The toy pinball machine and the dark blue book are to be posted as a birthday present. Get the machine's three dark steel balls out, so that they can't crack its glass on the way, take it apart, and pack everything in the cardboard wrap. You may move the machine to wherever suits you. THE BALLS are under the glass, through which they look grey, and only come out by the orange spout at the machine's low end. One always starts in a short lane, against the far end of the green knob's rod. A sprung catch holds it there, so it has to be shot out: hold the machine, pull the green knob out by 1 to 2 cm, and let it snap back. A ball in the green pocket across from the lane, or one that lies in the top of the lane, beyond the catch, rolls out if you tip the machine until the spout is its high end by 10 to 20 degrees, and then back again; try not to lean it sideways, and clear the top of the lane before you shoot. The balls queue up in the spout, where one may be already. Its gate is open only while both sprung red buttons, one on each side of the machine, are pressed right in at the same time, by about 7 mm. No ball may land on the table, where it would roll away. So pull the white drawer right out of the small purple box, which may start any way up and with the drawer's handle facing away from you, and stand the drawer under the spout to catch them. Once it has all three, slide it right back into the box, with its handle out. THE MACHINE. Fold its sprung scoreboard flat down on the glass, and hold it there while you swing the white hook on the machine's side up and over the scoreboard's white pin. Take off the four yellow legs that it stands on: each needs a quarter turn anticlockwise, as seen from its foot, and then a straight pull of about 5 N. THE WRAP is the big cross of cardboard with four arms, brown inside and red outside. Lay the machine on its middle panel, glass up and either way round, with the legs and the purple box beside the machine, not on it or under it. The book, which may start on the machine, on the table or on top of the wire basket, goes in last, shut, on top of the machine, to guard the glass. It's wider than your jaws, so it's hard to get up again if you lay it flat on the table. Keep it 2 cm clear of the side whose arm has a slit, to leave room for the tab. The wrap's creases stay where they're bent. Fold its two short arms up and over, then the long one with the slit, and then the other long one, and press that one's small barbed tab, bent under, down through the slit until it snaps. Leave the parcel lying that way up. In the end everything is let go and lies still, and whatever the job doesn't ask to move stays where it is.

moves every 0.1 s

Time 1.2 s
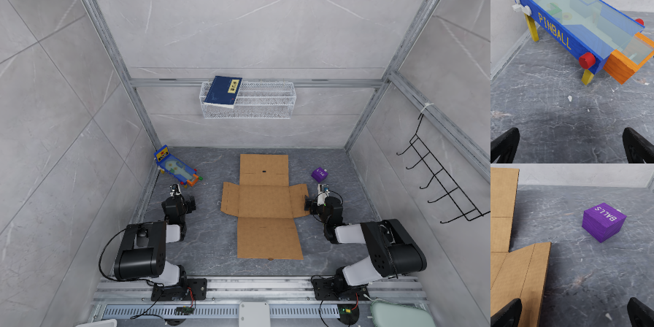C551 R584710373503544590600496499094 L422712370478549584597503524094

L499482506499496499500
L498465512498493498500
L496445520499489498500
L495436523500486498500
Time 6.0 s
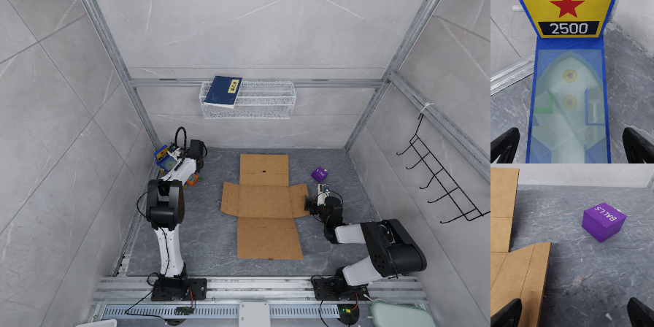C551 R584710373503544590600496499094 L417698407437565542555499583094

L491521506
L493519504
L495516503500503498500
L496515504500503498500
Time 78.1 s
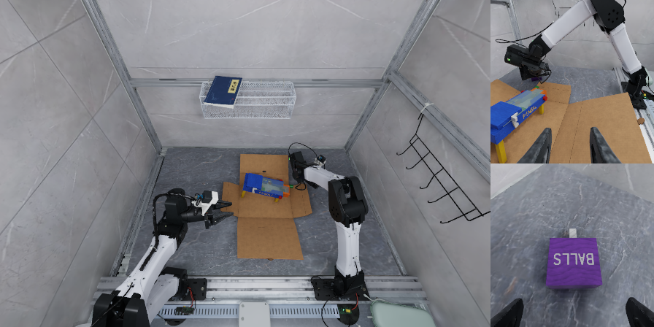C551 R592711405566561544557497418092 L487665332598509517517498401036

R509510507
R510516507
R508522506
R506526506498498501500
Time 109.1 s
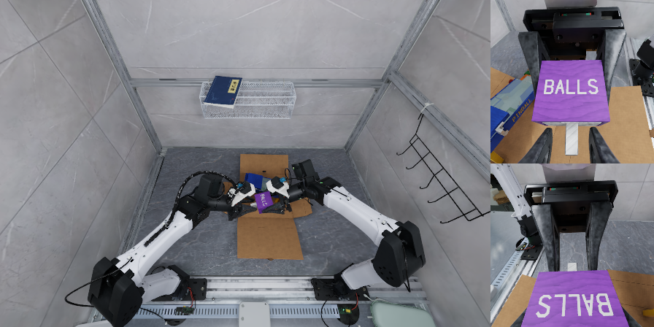C551 R512664336407533482483505598058 L508665335589542514517497402033

L500505500499498499495
L500505499499499499494
L499506498499499499494
L499506498499499500494
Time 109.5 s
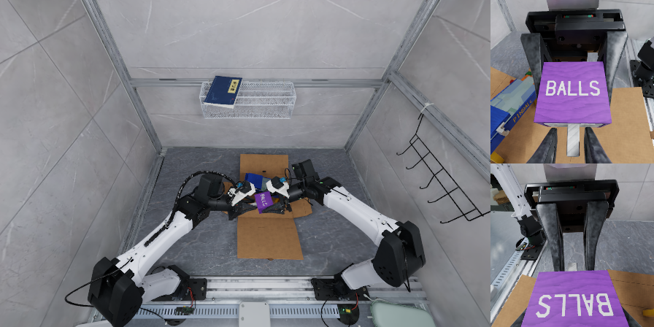C551 R512664336407533482483505598058 L508665335589542515518497402024

L499506498499499500494
L499505498499499500494
L499505498499499499494
L500505498499499499494
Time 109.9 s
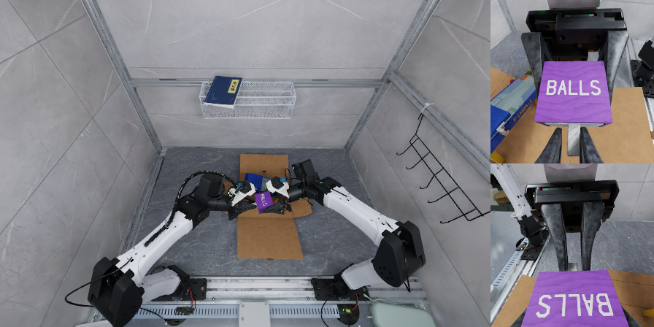C551 R512664336407533482483505598058 L508665336589542515518497402016

L500505498499500499494
L499505498499500500495
L499505498500499500495
L499505498499499500495
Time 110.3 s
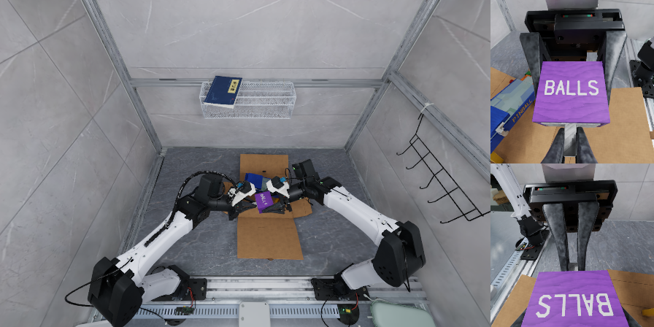C551 R512664337407533483483505598058 L508665335589542515518497402010

L499505499499499500495
L499505499499499500495
L499505499499499500507
L499505499
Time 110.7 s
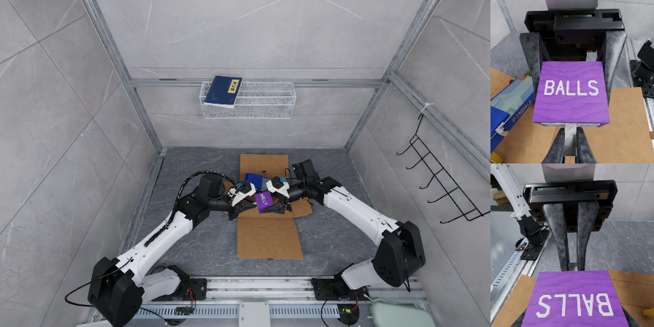C551 R512664337407533483483505598058 L508665335589542515518497402010

L491507497499497501500
L483509494498495502500
L475511492498495502500
L471512491497496503500
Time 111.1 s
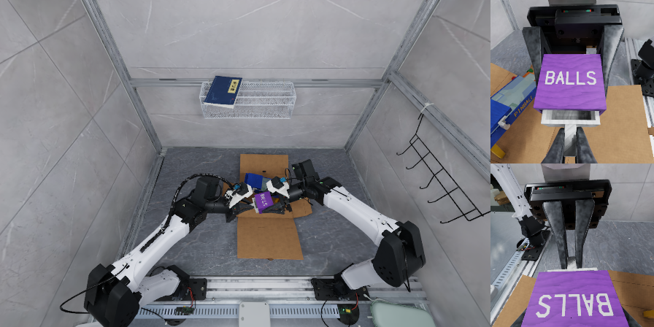C551 R512664336407533482482505598058 L504665334589542517520497402010

L470514492496497503500
R500502502 L470515492497497503500
R500502501 L479514494498498503500
R500502501 L481513494498498503500
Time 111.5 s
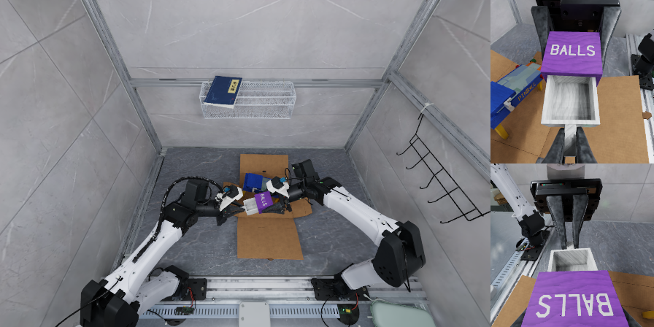C551 R512664336407533482482504598058 L497667332588544519523496403010

L482512495498498502500
L481513495497498502500
L486512494498499502500
L490510491498502501500
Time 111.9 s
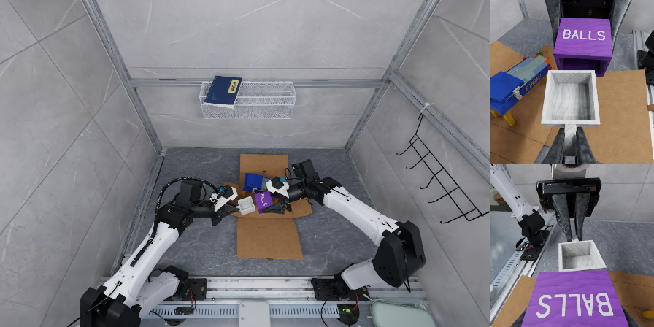C551 R512664336407533482482504598058 L492668333586546522527496404010

L491509490498502500500
L490508490497502500500
L491508488497503500500
L492507488497503499500
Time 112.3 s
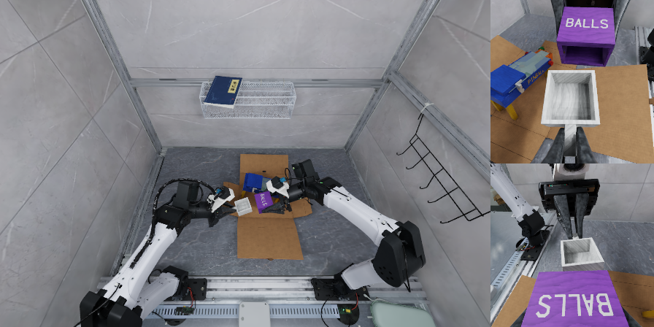C551 R512664336407533482483504598058 L489669333585547523528496404010

L493506488498503499500
L496504489498503498500
L499505489498503498500
L500505490497503498500
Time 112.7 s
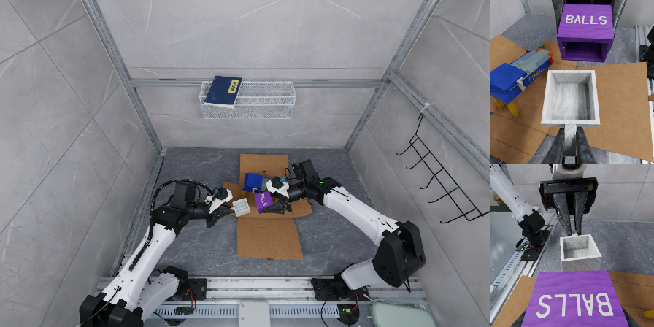C551 R512664336407533482483504598058 L488669332585547523528497404010

L500505491497503498500
L500504491497503498500
L500504492497503498500
L500504492497503498500
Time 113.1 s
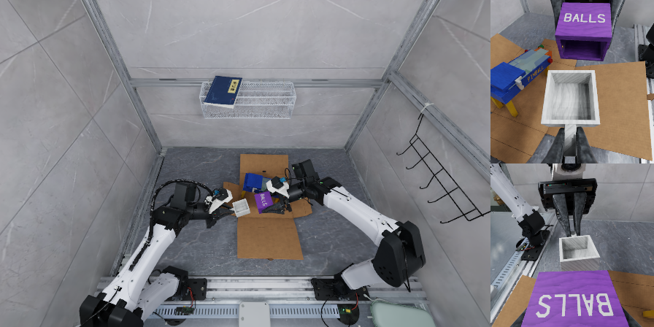C551 R512664336407533482483505598058 L488670332585547523527496404010

L500504492498502498500
L500504493498502498500
L500504493498502498500
L500504493498502498500
L501504493498502498500
L500504493498502498500
L500504493498502498500
L500503493498502498500
L500503493498502498500
L500503493498502498500
L501503493498502498500
L501503493498502498500
L500503494498502499500
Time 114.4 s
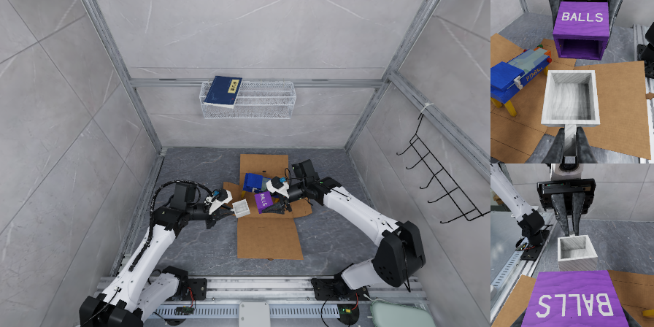C551 R512664336407533482483505598058 L488670331585547522527496404010

L500503495498502499500
L501503495498502499500
L501502495498502498500
L501502495498502498500
L501502495498502499500
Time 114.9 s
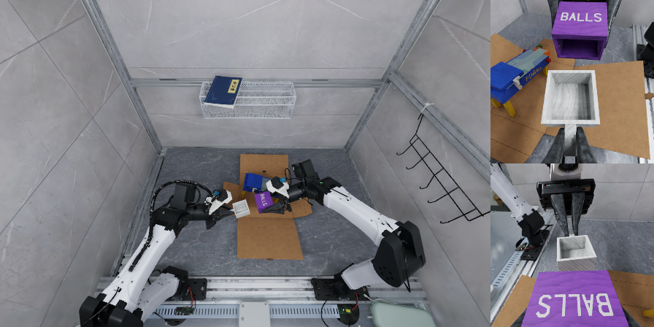C551 R512664336407533482483505598058 L488670331585547522527496404010

L500503495
L500503496
R500500500500500500490 L500502496498501499490
L500502496
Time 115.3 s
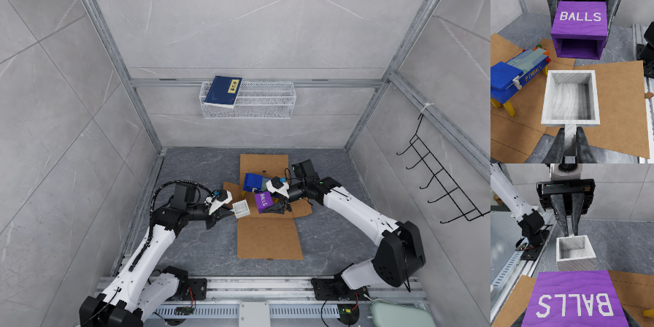C551 R512664336407533482483505598058 L488670331585547522527496404010

L500502496
L500502496
L500502496
R500500515500502498490 L504505497497498500492
R500499530501503497490 L507509498496494502492
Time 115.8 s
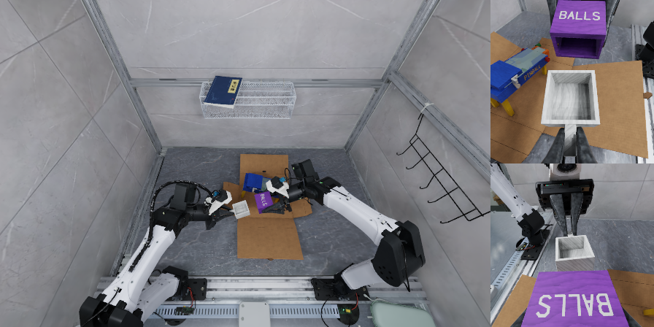C551 R512665338408534483484506598058 L488671330585548521527494404010

R500498545502505495490 L509511500496490504492
R501497537503504497490 L507507505498490504492
R503498534503504496490 L513506513499486505492
R505498535503504496490 L522506518499483506492
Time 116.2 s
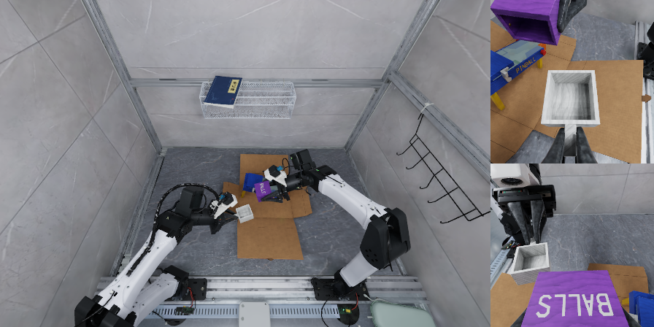C551 R512664350408538488489506599058 L492674328582552522532491406010

R505497545504504495490 L531508520498481507492
R505499535503503496490 L522507523499481505492
R507502533502503495490 L520504528500478505492
R509503533502503495490 L523499529502477504492
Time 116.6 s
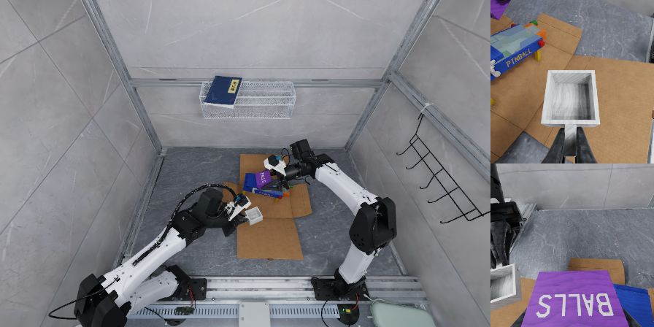C551 R513664362410542492494504600058 L501680328574562527542488410010

R510502542503504494490 L531497528502477505492
R510503534502503495490 L525490527503480502492
R512507531501503495490 L525486530505479501492
R513509531501503494490 L527486529505478501492
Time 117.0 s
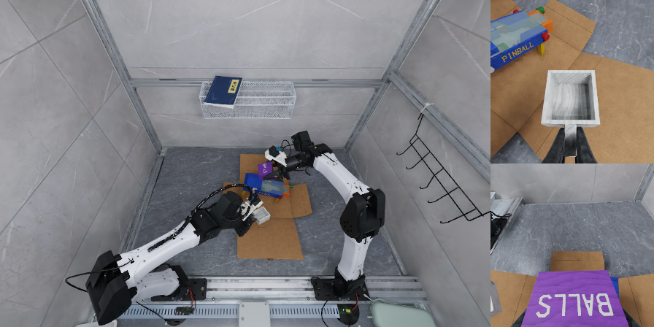C551 R516665373411546497498503600058 L508683330566568532553489416010

R515510538501503494490 L534489528503478502492
R514509531501502495490 L528489524504482501492
R516514527500502495490 L525490524504480501492
R518518525500502494490 L527491523503479501492
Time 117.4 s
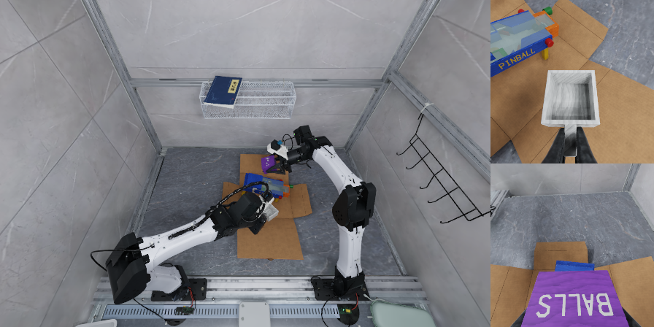C551 R521669385414551501502502600058 L519685334556573540565492424010

R519519532501502494490 L534493522502479503492
R516517525500502495490 L524495519502482503492
R518522522499502495490 L521498518501481504492
R519525519499501494490 L521499517501480505492
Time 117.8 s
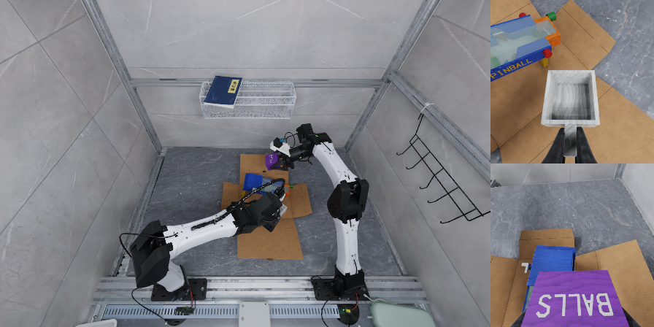C551 R526674394416555504506502600058 L529686337547576545574493433010

R521527525500501494490 L530500518500479506492
R518524520500501495490 L521501514501483505492
R519528516499501496490 L514507514501484505492
R519531513499501496490 L509511514501484506492
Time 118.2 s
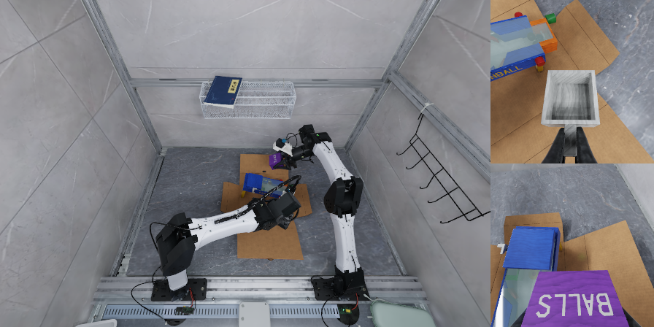C551 R532682400419559505508502600058 L538688340538579548582495443010

R520533517501501496490 L516513516502484506492
R516527515501500496490 L513510513502487505492
R517529516502500496490 L504514510503491503492
R517531515502500496490 L498515511504493502492
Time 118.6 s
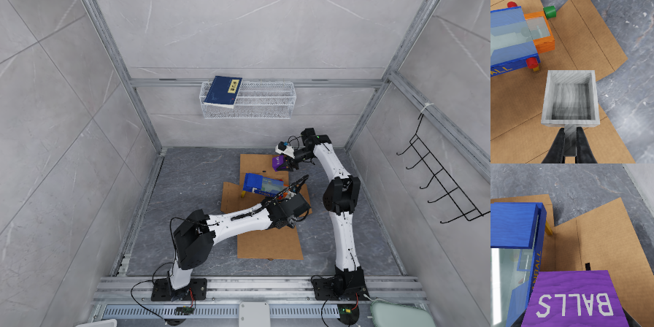C551 R538692405422562506510503599058 L543693342531582548586497449010

R518535513501500496490 L498518512505494501492
R514527511 L499526513505495502492
R509517508 L500530514505495502492
R503506505 L500528515505495501492
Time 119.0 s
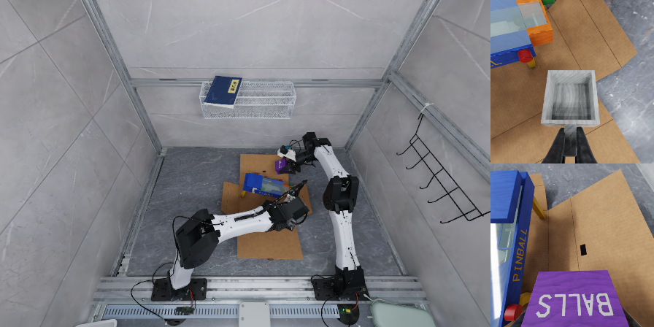C551 R542700407424564505511504599058 L542701342530583548587497450010

R500500504503499500490 L500518515506495501492
R500499504503499501490 L500513514506496500492
R500499503 L501510514506496500492
R499500503 L499513513506496500492
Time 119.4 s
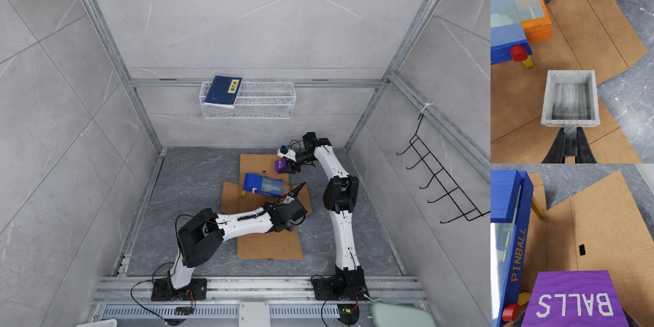C551 R542700407424564506511504599058 L543704343530582548587497451010

R499500502 L499514512505496501492
L498515512505497502492
L499513512505497502492
L498513511505497502492
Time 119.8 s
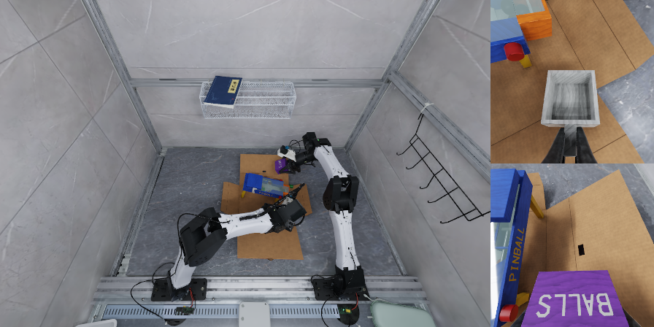C551 R542700407423564506511503599058 L543708344531582549587496451010

L498512510505497502492
L498509509505497502492
L498507509505497502492
L498505509505497502492
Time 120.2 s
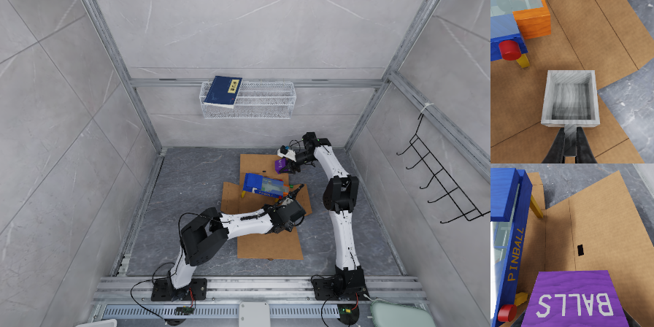C551 R542700408423564507510502599058 L543709345531582549587496451010

L497505509505497502492
L496506508504497503492
L496506508504497503492
L496506508504497503492
L496506508504497503492
L496506508504497503492
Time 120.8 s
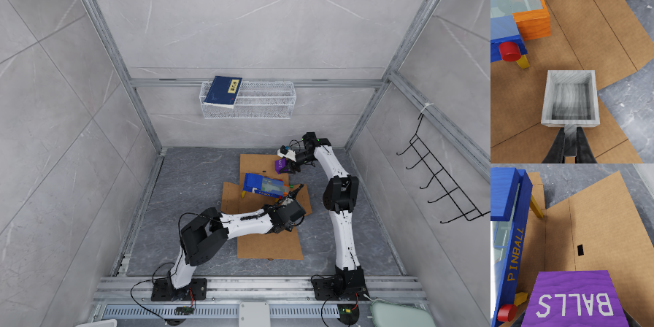C551 R542700408423564507510502599058 L543709345531581549587496451010

L496506508504497503492
L497504507504498503492
L497501506504498502492
L498499504503499501492
